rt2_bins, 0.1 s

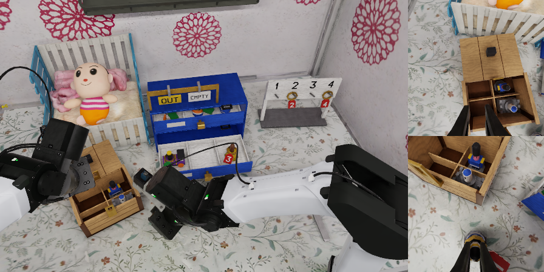R 241 44 71, 44 46 -77, 71 -71 -2, 13. L 311 220 157, 58 14 -81, 24 -97 0, 21. Camera -119 2 745, 65 -12 -76, -18 -98 0

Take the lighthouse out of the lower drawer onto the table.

0 128 129 126 128 128 128 255 128 128 128 128 128 128 197
